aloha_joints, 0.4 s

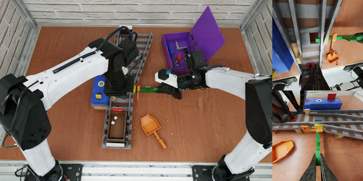R joints 15 106 58 -22 -53 -65, 321 -85 59, 1 82 -57, 100 -2 -1, 10. L joints -38 110 93 -71 10 -36, 270 52 103, -11 -16 -98, -3 -99 17, 0. Camera -6 6 716, 44 0 -90, 1 -100 0
[-0.668, 1.927, 1.620, -1.233, 0.178, -0.636, 0.00, 0.257, 1.843, 1.021, -0.380, -0.918, -1.128, 0.11]

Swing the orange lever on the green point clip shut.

[-0.643, 1.714, 1.204, -0.652, 0.278, -0.714, 0.00, 0.249, 1.830, 1.015, -0.380, -0.926, -1.120, 0.00]
